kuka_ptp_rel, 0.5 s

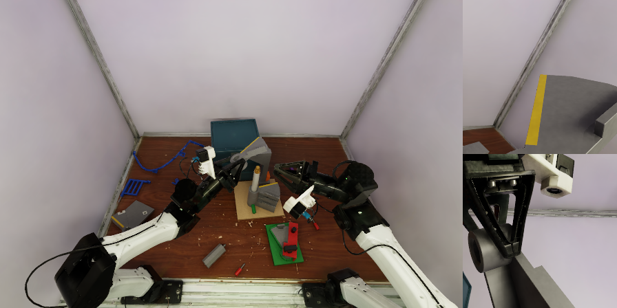R joints 15 53 48 8 -54 -90, 247 -91 378, 34 94 3, -4 -2 100, 21. L joints -42 74 41 49 5 -32, 309 24 343, 68 -69 26, -70 -51 49, 42. Camera -110 35 874, 64 1 -77, 2 -100 0

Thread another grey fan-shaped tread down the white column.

R: PTP_REL {A1 -6.64, A2 -14.37, A3 5.75, A4 -25.48, A5 6.27, A6 11.74}
R: GRIP(20.2)
L: PTP_REL {A1 2.56, A2 6.85, A3 12.01, A4 -13.16, A5 13.93, A6 15.60}
L: GRIP(0.0)
